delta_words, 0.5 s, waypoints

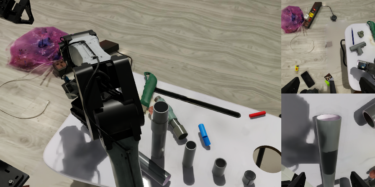R -109 746 564, 12 99 -12, 66 1 75, 70. L -313 509 712, 25 87 44, 88 -2 -47, 95. Camera 817, 0 75 66, 100 0 0

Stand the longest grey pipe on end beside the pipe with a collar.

R left 1 down 53 away 6 tipnear 5 ccw 1 tipright 7 open 1 L right 0
